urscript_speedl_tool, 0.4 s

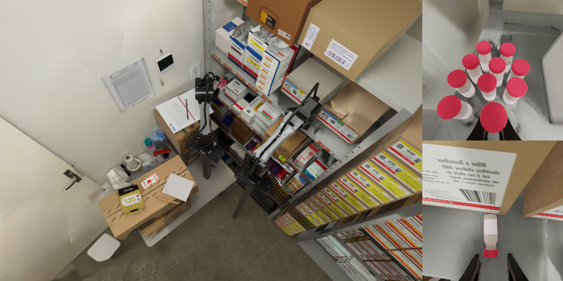R 439 1029 620, 42 77 49, 77 -1 -64, 32. L 42 1390 1071, 48 55 69, 81 2 -58, 14. Camera 1407, 0 90 44, 100 0 0

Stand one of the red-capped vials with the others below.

speedl(in_tool([0.001, 0.002, 0.011, 0.00, -0.02, 0.01]), a=5) # right
rq_move(170) # right
speedl(in_tool([-0.015, 0.000, 0.010, -0.01, -0.03, -0.01]), a=5) # left
rq_move(231) # left
